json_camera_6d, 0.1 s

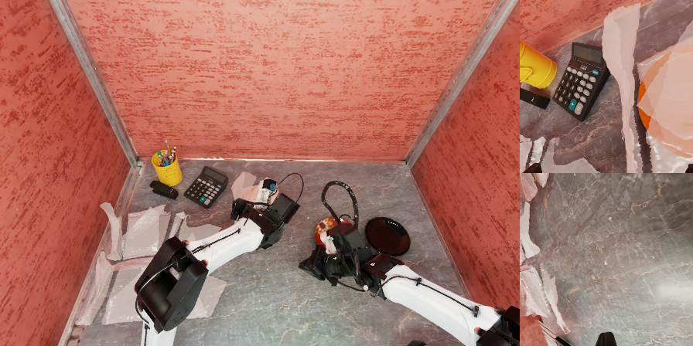R 123 265 793, -65 26 72, 64 68 34, 0. L -39 106 871, -37 -25 89, 85 31 44, 86. Camera 870, 2 -65 -76
{"right": {"position": [0.123, 0.265, 0.793], "rotation": [0.402, -0.683, 0.610, 0.645, 0.684, 0.341], "gripper": 0.000}, "left": {"position": [-0.039, 0.106, 0.871], "rotation": [0.384, -0.919, -0.093, 0.845, 0.309, 0.436], "gripper": 0.086}}

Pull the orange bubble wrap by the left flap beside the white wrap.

{"right": {"position": [0.123, 0.265, 0.793], "rotation": [0.402, -0.683, 0.610, 0.645, 0.684, 0.341], "gripper": 0.000}, "left": {"position": [-0.045, 0.101, 0.893], "rotation": [0.383, -0.919, -0.095, 0.847, 0.309, 0.433], "gripper": 0.086}}
